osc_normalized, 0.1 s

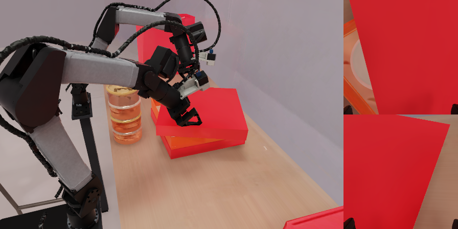R 350 -147 186, 73 12 -67, 1 -99 -17, 92. L 457 97 160, 20 -44 -87, -55 -79 27, 92. Camera 92 -737 586, 26 80 -54, 95 -30 1

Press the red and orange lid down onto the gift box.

[0.001, 0.006, -0.001, 0.014, 0.018, -0.016, -0.99, 0.000, 0.000, 0.000, 0.000, 0.000, 0.000, -1.00]
